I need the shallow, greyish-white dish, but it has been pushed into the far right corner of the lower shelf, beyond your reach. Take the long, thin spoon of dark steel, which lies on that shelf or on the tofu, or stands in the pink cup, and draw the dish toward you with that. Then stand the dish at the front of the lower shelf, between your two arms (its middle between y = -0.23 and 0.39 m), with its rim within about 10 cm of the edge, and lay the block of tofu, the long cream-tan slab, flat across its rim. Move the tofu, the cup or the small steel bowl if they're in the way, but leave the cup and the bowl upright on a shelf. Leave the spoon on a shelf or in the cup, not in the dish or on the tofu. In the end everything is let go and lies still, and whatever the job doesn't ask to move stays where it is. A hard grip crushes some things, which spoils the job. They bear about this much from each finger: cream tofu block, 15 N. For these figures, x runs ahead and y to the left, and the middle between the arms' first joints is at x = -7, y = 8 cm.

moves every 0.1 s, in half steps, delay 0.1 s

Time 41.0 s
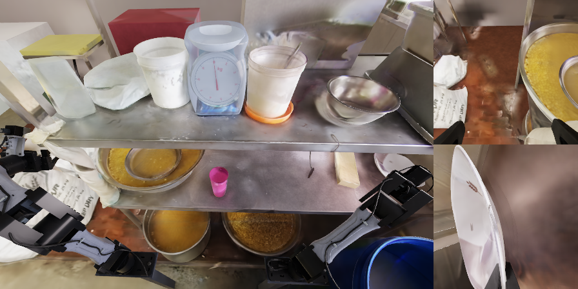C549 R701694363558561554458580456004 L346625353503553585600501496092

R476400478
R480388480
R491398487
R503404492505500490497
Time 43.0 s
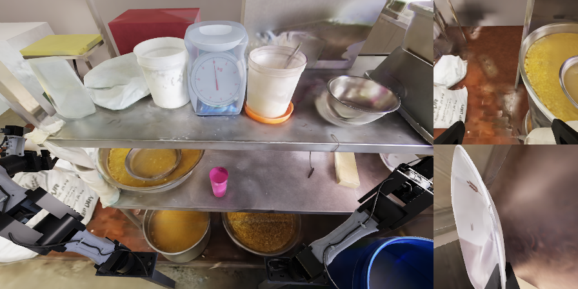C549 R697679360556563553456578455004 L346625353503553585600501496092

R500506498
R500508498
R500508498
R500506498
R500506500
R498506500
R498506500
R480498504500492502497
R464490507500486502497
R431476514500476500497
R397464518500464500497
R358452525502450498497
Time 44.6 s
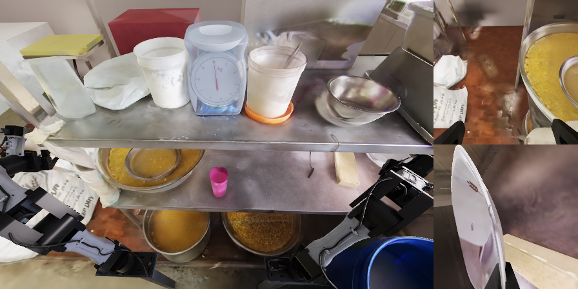C549 R674668362544560567473580446004 L346625353503553585600501496092

R289520523498424506497
R289526517499424508497
R286528511499424508497
R282528505501424510497
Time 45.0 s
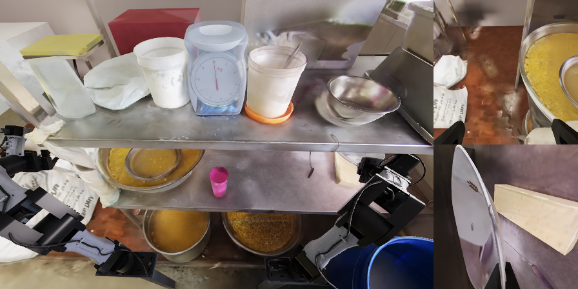C549 R648666366522559578494580441004 L346625353503553585600501496092

R281530499501424512497
R280538490501424512497
R282544479499424514497
R285556469499422514497
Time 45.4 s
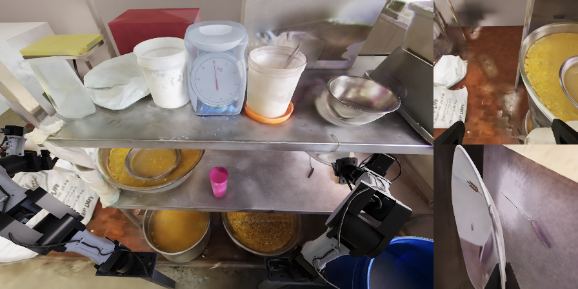C549 R621667368498558582515581443004 L346625353503553585600501496092

R288564461497422514497
R293576448495422516497
R298582438495424516497
R320580432495430516497
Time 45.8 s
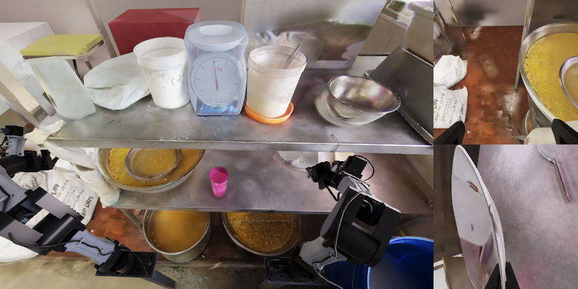C549 R595675366472558576535580452004 L346625353503553585600501496092

R338574429495436516497
R375562440497450516497
R399558446497460518497
R422558456498470520497
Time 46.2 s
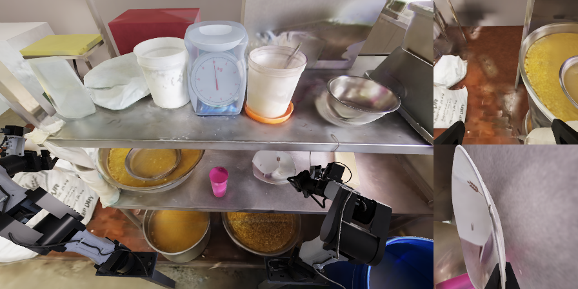C549 R578684361455560566548579461004 L346625353503553585600501496092

R435562461496478522497
R443564464492482523497
R445560464490484525497
R447542466492484523497
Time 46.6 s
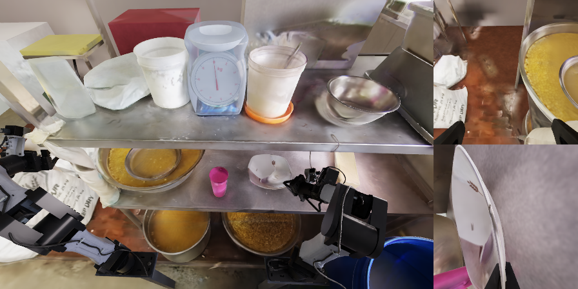C549 R575691360453560565551579465004 L346625353503553585600501496092

R447532464492486525497
R447526462490486525497
R445526460488486525497
R444526458486486527497
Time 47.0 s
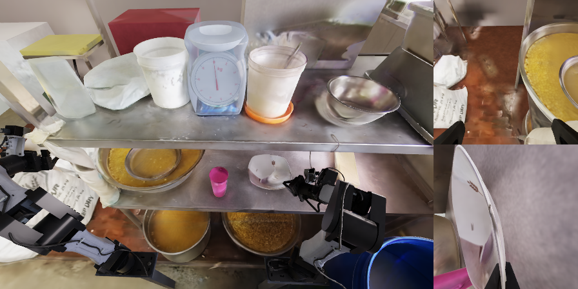C549 R576692361453559566552578467004 L346625353503553585600501496092

R444526456486486527497
R449522460488488525497
R461514469490490521497
R474508480491494515532
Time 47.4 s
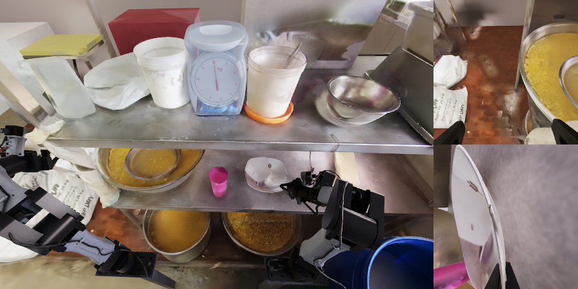C549 R571695358447557563548581467004 L346625353503553585600501496092

R485504487493496509532
R493504491494500504522
R501508492494502498500
R506510496494502496500
